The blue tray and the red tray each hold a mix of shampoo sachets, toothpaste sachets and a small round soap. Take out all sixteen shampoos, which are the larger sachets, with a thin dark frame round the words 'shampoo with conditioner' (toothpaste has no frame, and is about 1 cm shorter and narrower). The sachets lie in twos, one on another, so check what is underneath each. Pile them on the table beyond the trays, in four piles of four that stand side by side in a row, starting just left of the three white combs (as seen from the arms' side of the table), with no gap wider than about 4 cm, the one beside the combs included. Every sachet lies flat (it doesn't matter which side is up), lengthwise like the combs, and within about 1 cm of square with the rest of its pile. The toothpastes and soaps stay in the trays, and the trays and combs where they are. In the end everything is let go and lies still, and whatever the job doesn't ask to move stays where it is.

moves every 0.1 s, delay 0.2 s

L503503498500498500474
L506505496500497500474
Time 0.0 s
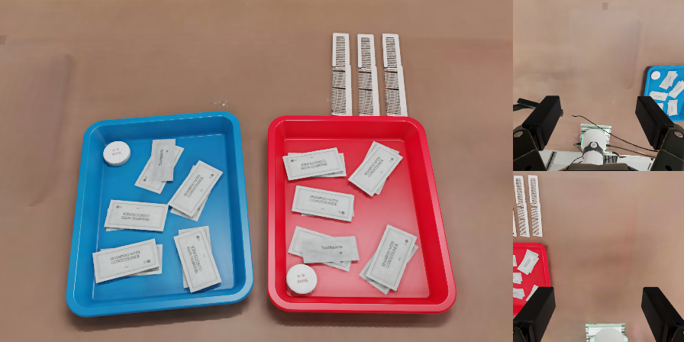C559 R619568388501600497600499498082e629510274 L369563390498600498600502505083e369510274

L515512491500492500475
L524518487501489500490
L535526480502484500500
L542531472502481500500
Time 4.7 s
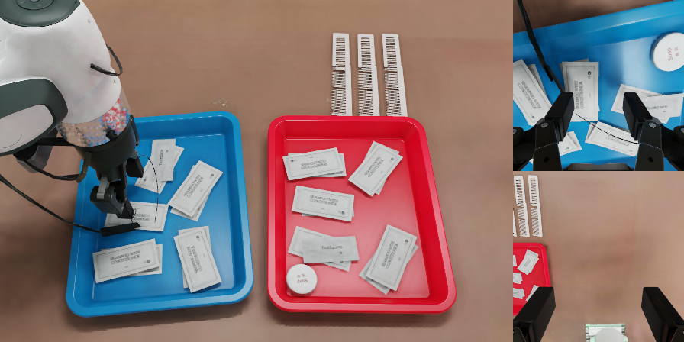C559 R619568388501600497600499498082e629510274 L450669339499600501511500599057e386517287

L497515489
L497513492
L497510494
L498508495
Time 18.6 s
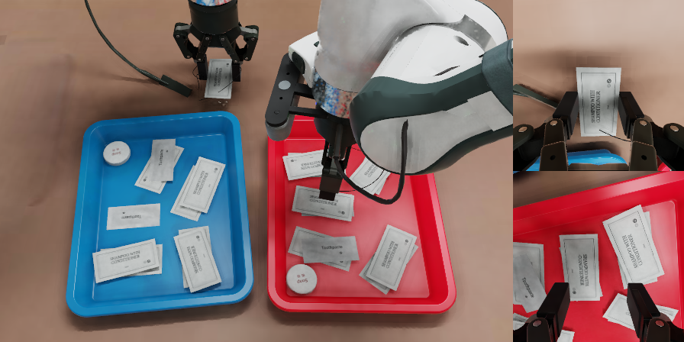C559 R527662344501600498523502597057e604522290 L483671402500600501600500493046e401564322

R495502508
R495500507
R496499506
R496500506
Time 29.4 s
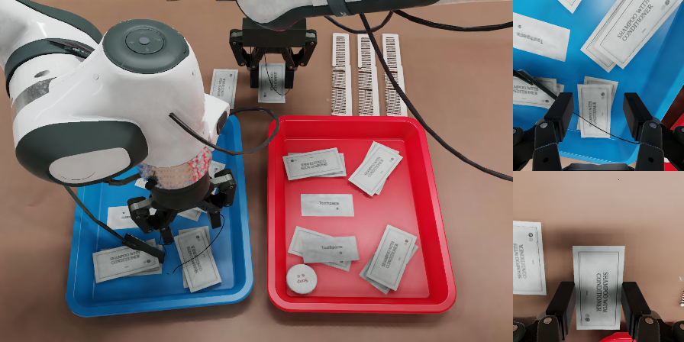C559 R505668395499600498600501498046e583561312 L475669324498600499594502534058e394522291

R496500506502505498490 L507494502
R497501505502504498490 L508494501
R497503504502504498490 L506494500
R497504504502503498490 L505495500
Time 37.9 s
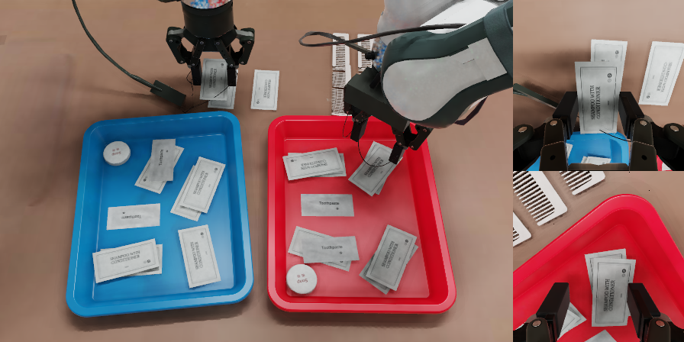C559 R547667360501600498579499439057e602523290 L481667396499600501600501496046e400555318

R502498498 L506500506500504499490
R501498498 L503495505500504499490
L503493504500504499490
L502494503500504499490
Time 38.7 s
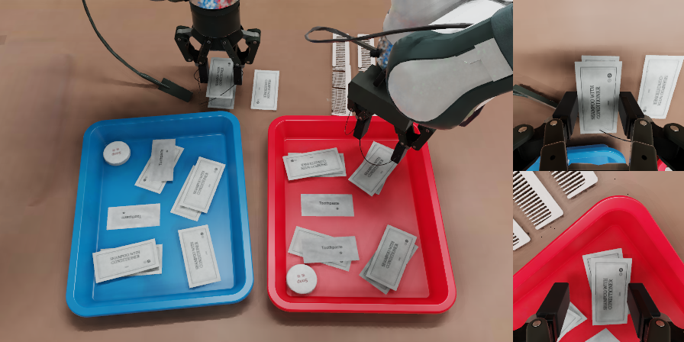C559 R548666360500600500577500436057e603522289 L483670400499600501600501492046e403561320

L503501497
L503501497
L502501497
L502501498
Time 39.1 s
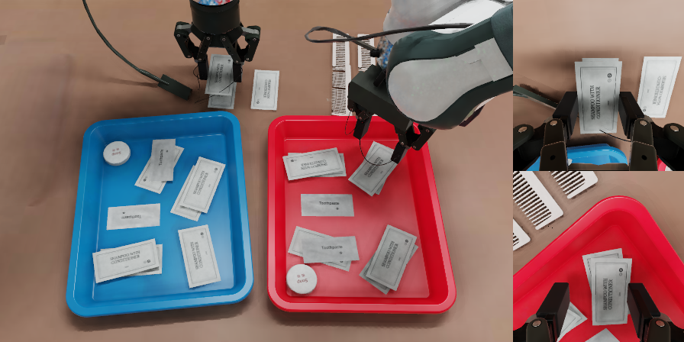C559 R548666360500600500577500436057e603522289 L483669400499600501600501491046e403561320

L502500498
hold
hold
hold
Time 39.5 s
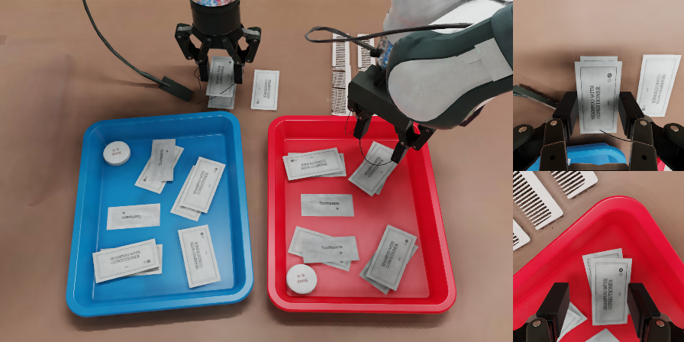C559 R548666360500600500577500436057e603522289 L484670400500600501600500491046e403561320

hold
R499503497 L500502500
R499505494 L500504500
R499509488 L500508500
R499512483 L500510500
R498514482 L500512500
R497515482 L501512501
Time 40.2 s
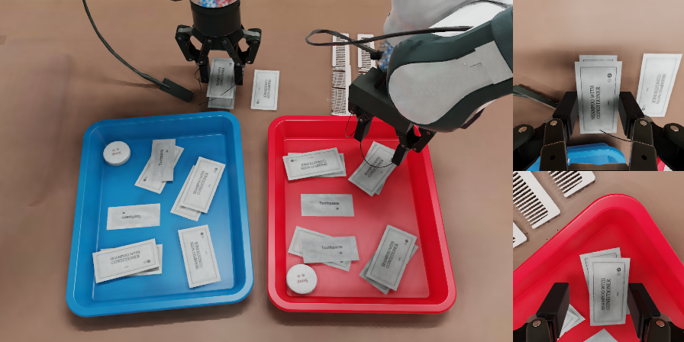C559 R548667360500600499577500436057e603522289 L484670399500600500600500491046e403562320

R497514485 L501510502
R497513489 L501509504
R497511492 L501507504
R497509495 L501505505
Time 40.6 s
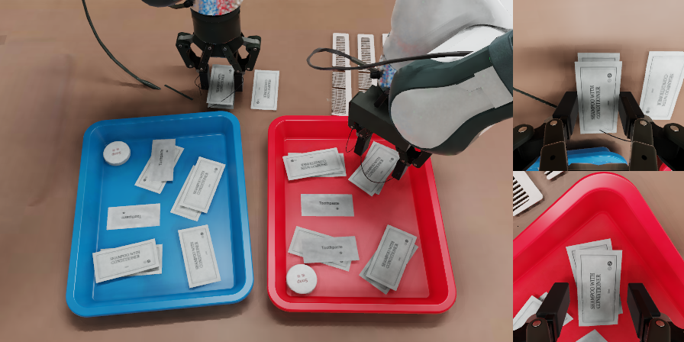C559 R548671355500600499577500436057e602522289 L484674398500600498600500491046e403563321

R496507496 L501504505
R496506497 L501503505
R496505497 L501502505
R496504497 L501502505
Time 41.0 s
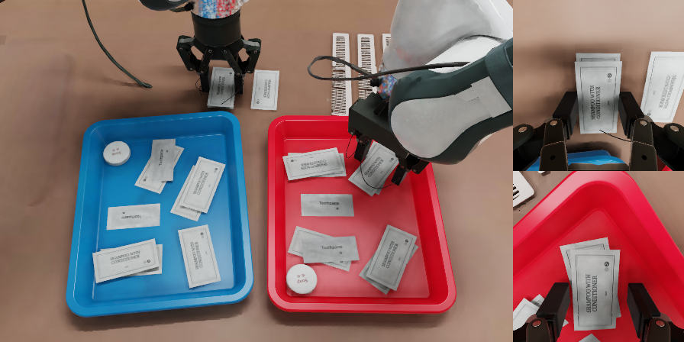C559 R549673354500600499577500436057e601522289 L484675398500600498600500491046e403564321

R496504497 L501501505
R496503497 L500501504
R496503497 L499501503
R498502498 L498501503
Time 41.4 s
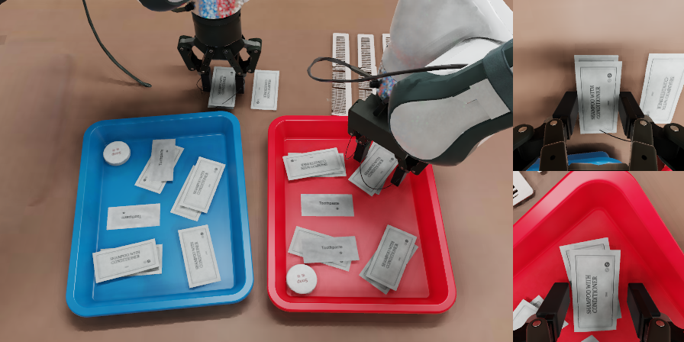C559 R548674354500600499577500436057e601523289 L484675398501600499600499491046e403564321

L498501502
L498500501
hold
hold
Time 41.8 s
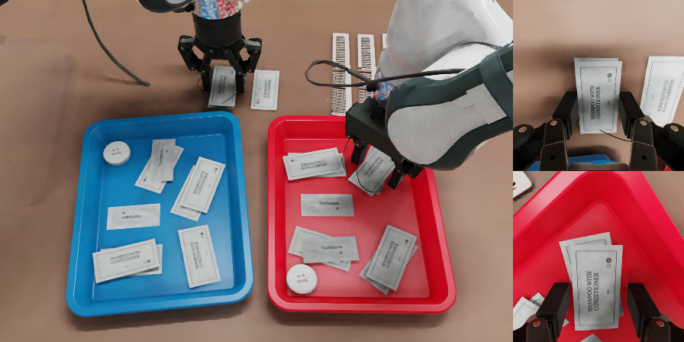C559 R547674353500600499577500436057e600523290 L484676399501600500600499491046e403564321

hold
hold
hold
hold
R501499500500500500479 L499499500500500500514
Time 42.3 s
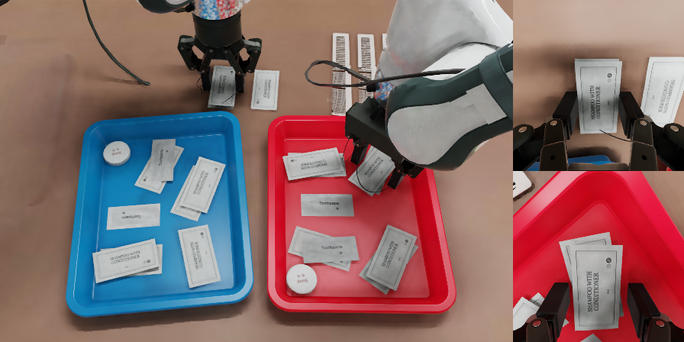C559 R547674353500600499577500436057e600523290 L484676399500600500600500491046e403564321

R501499500500500500479 L499499499500500500510
R501499500500500500479 L499499499500499500510
R501499500500500500490 L499500499
R501499500500500500490
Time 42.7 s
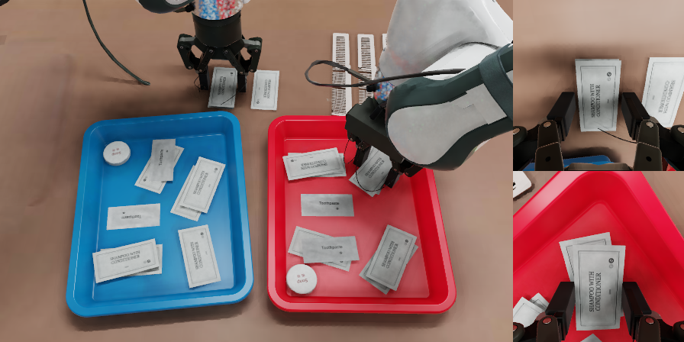C559 R547674353500600499577500436046e600523290 L484676399500600500600500491056e403564321

R501499500500500500491
hold
hold
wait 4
R500497499 L499494499
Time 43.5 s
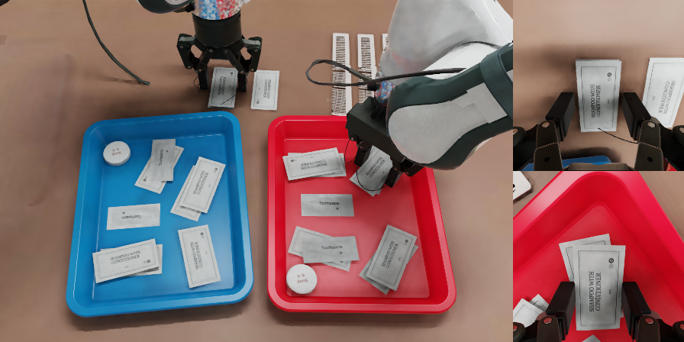C559 R548674353500600499577500436046e601523290 L484676399500600500600500491056e403564321

R500495499 L499489500
R500489499 L499479496
R500483499 L498472491
R498478502500499500490 L496470474499497501500
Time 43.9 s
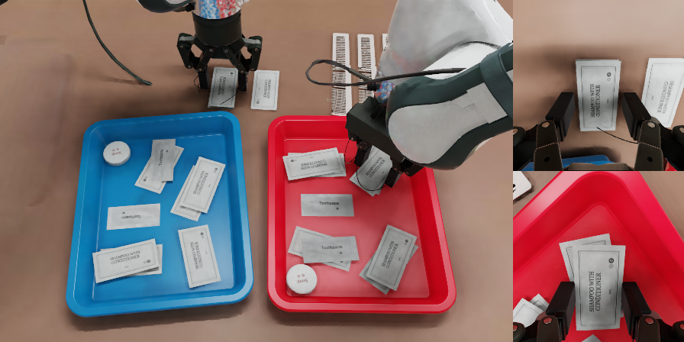C559 R548674353500600500577500436046e601523289 L484675400501600501600500492056e403563320

R496474503500498499490 L494470458498495500500
R486474513499493499490 L493478437498493500500
R475475524499488499490 L491485423498492499500
R460481541499482498490 L488491409497490499500
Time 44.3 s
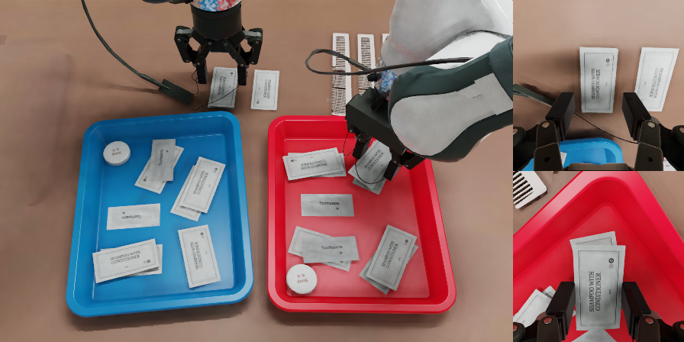C559 R546670354498600501577502436046e602521288 L484668397499600503600501494056e402557319

R449488554499478498490 L485494401497489499500
R439499566499475498490 L483494397497488499500
R433509573499473497490 L483493397498488500500
R431517575499472497490 L484492402499488500500
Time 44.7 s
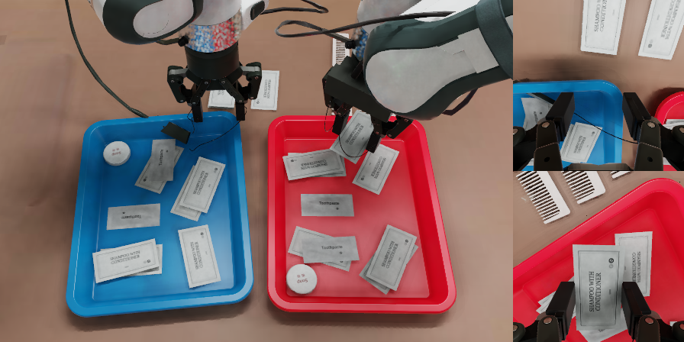C559 R536660363497600501585503448046e600523290 L483666371500600502600500505056e398540309

R431521575498472497490 L485491408499488500500
R436525569498474497490 L489494419500490499500
R441527565499477498490 L492498429500491499500
R454527552499482498490 L495500447500493499500
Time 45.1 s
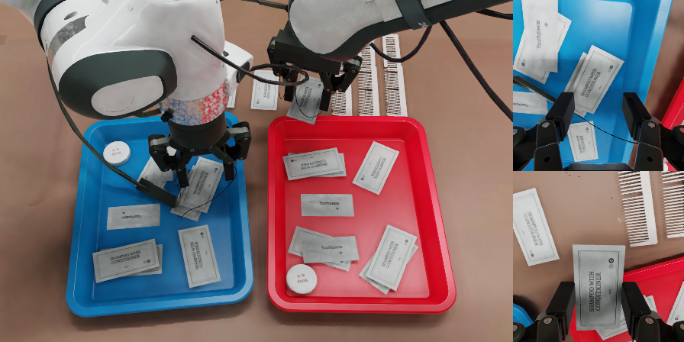C559 R517660381498600501596502472046e591538301 L479667343499600501599501517056e396528298

R464525541500486498490 L499501462499494499500
R478519527500490498490 L503498479499496499500
R487512517500493498490 L506496491
R493506509500495498490 L508494497
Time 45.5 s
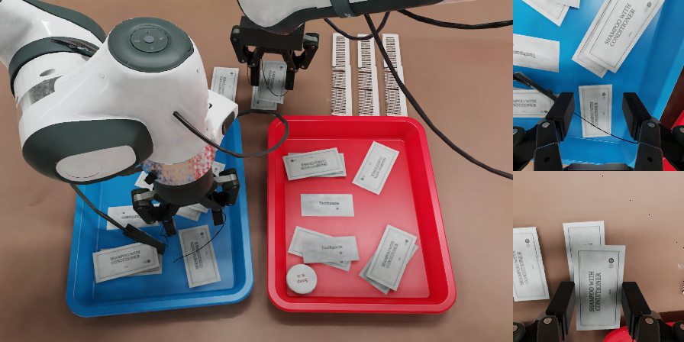C559 R505666394498600500599502487046e583558311 L475669326498600501597501523056e395522290

R497502504500495498490 L509493498
R498502502500496497490 L509493499
R499503500499496497490 L509493499
R498503502500497498490 L508494499
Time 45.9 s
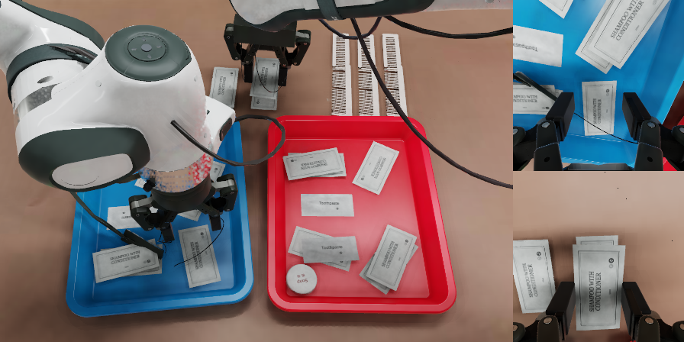C559 R503668397498600500599502489046e582564312 L475669325498600501597501525056e395522289

R496503504 L507495499
R496501504 L505496499
R498500502 L503498500
R499498501
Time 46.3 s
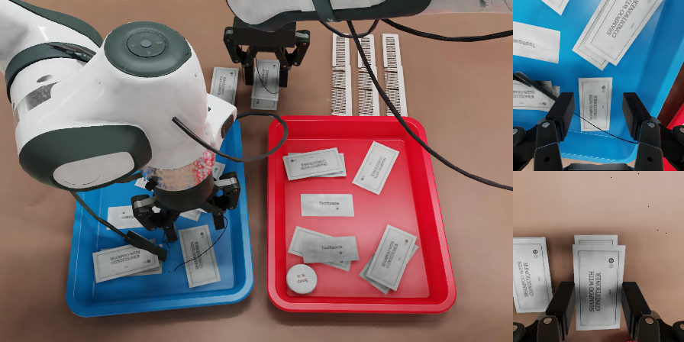C559 R503669397500600499600500492046e581566313 L476668325500600501597500526056e395521289

R501497500
R502497500
R502498500
R503499499
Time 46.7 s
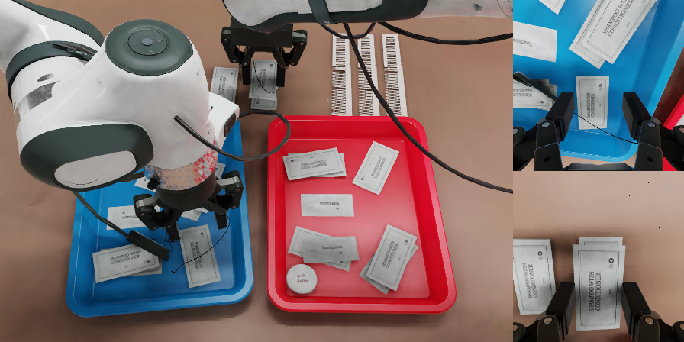C559 R502669398499600499600501493046e580568313 L477667325500600501597500526056e396521288

R503499499
R503499499
R502499499
R502499499
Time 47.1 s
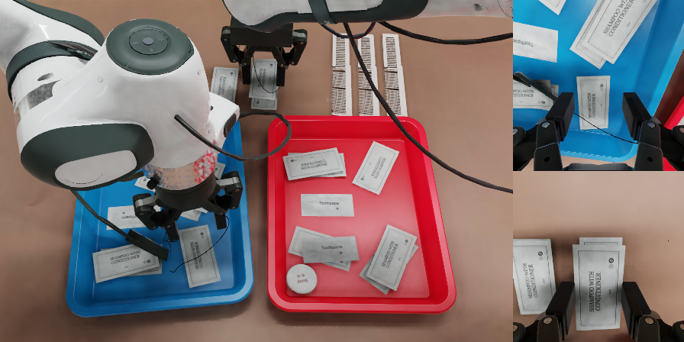C559 R502669398499600500600501493046e580568313 L477667325500600501597500525056e396521288

R501499498
R501499498
R501501498 L501504497
R501503498 L501506493
R501507498 L501510487
R501510498 L501514482
R501512499 L501517480
R500514500 L501519480
R498513501 L501518485
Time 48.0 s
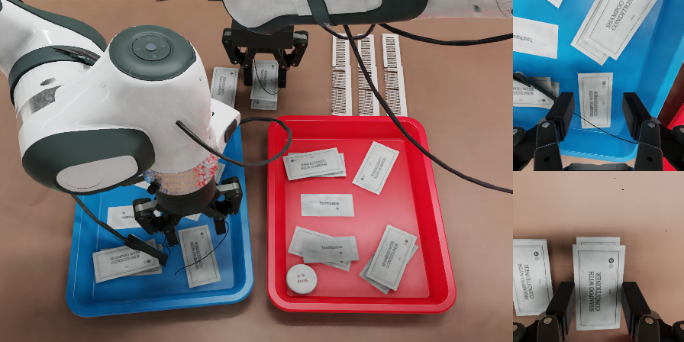C559 R503670397500600499600500493046e580568313 L477669322499600499597501524056e396522289

R497513502 L500517490502499499500
R496512503 L500514496503499499500
R495512504 L500512499504499499500
R495511505 L500510500504498499500
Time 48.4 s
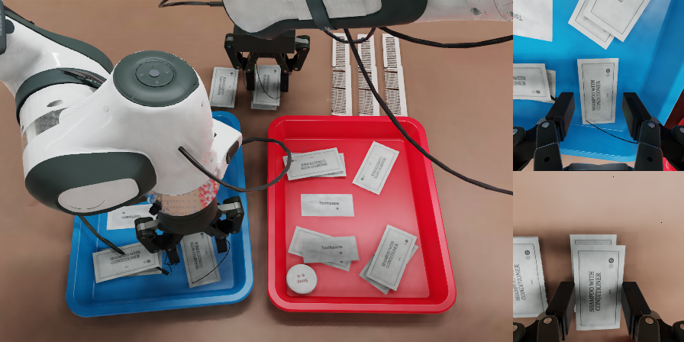C559 R504671397501600498600499493046e580568313 L477672317499600498597502523056e397523289

R494510505 L500509500503498499500
R494509505 L499508500503499499500
R494508505 L499507500503499499500
R494507505 L499507500503499499500
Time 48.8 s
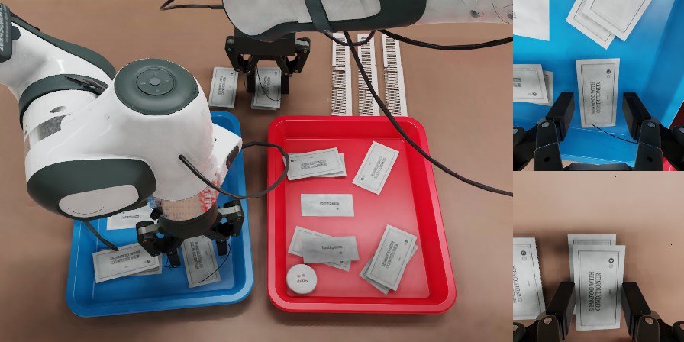C559 R504672396502600498600498493046e580568313 L477674317499600498597501524056e398524290

R494507506 L500507500503499499500
R495507504 L500506500503499499500
R497505503 L500506500503499499500
R498503502 L500506500503499499500
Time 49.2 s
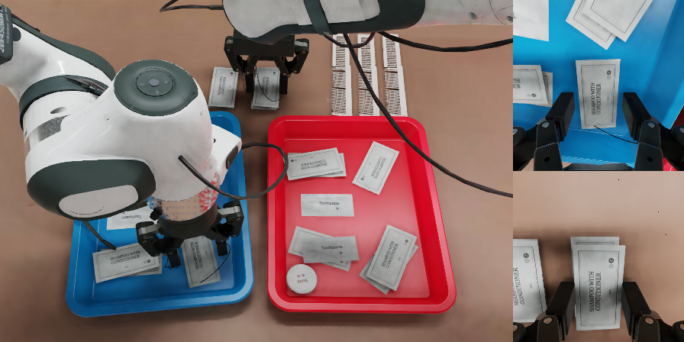C559 R503673397501600499600499493046e580569313 L477675317499600498597501524056e398524290

R498500502 L499505500503499499500
R499498502 L499505499
R499498502 L499503498
R499498501
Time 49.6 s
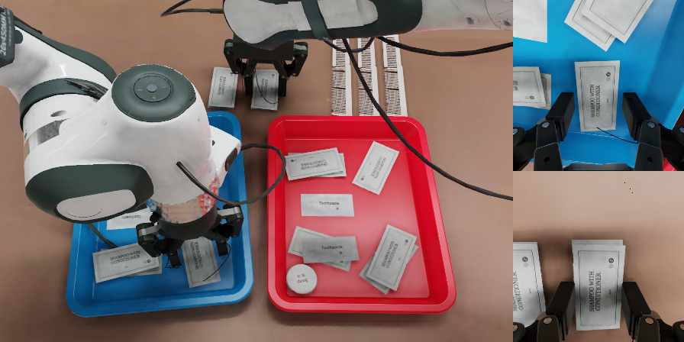C559 R503675397500600500600500493046e580570313 L477676318500600499597500524056e399524291

hold
hold
hold
hold
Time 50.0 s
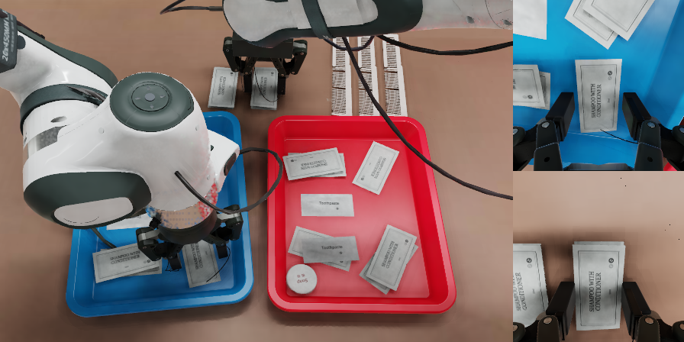C559 R502674398500600500600500493046e580570313 L477676317500600500597500524056e399524290

R501501499499500500514 L500499501500500501481
R501500499499500500510 L500499501500500501481
R501500499499500500510 L499499501500500501482
L498502499500500501491
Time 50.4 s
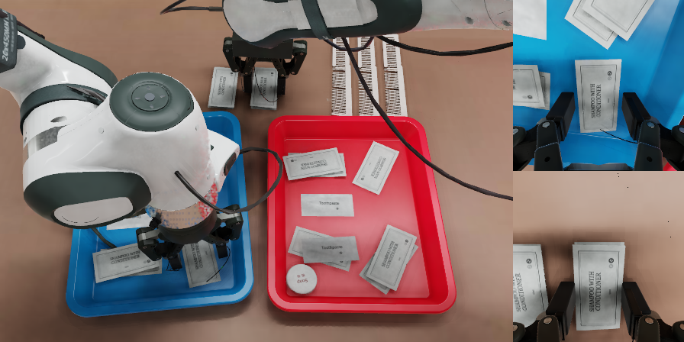C559 R502674398500600500600501493049e580570313 L477676317501600500597499525051e399524290

L499502499500500501491
L499501499500500501491
hold
hold
